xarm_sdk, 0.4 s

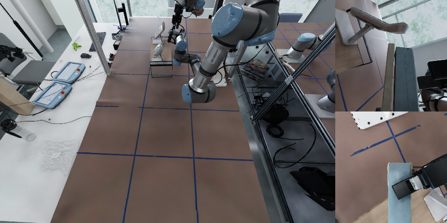R 352 -206 351, 15 31 -94, 42 84 34, 71. L 318 -168 308, 3 -95 -30, -28 -29 91, 51. Camera 371 1116 1007, 2 -56 -83, -100 -4 0
right.set_servo_cartesian([352.0, -205.9, 351.1, 160.1, -0.1, 153.6])
right.set_gripper_position(685)
left.set_servo_cartesian([317.7, -167.8, 307.8, 107.9, -16.0, -3.2])
left.set_gripper_position(488)

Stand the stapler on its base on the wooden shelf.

right.set_servo_cartesian([353.7, -201.4, 338.1, 160.0, -0.1, 153.6])
right.set_gripper_position(684)
left.set_servo_cartesian([318.0, -167.7, 307.8, 108.0, -15.9, -3.3])
left.set_gripper_position(100)
